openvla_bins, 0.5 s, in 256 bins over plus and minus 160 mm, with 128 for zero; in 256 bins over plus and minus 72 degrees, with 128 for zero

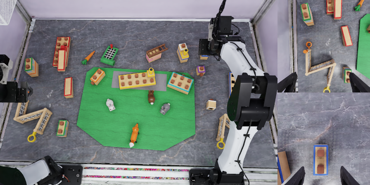R 307 -196 938, 5 -14 99, 100 4 -5, 60. L -423 -4 731, 4 -3 100, 100 1 -4, 92. Camera 863, -2 -38 -93

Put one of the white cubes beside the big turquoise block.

126 127 146 129 128 129 166 128 128 128 128 128 128 255
